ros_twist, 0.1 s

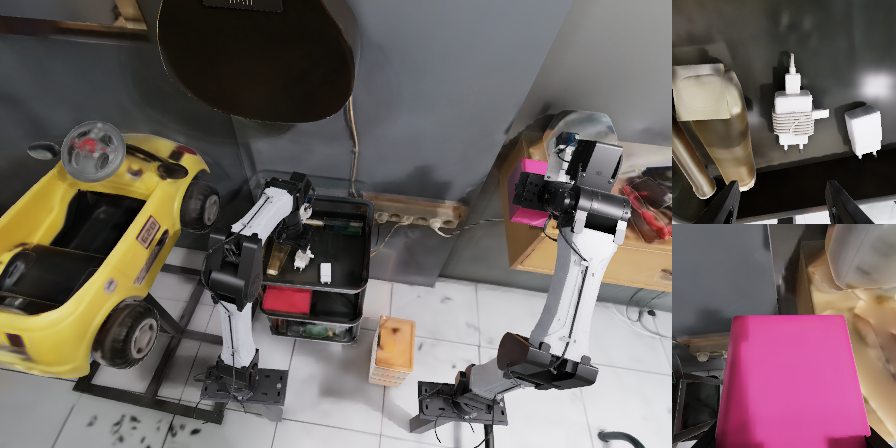R 357 -351 407, 74 -11 -67, -15 -99 -1, 69. L 358 187 97, -2 -1 -100, -26 -97 1, 60. Camera -163 36 992, 56 4 -83, 8 -100 1

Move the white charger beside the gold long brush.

right_twist: {linear: {x: 0.016, y: -0.097, z: -0.008}, angular: {x: 0.02, y: -0.01, z: -0.05}}
right_gripper: {position: 0.058}
left_twist: {linear: {x: 0.005, y: -0.015, z: -0.038}, angular: {x: 0.01, y: 0.03, z: -0.02}}
left_gripper: {position: 0.060}
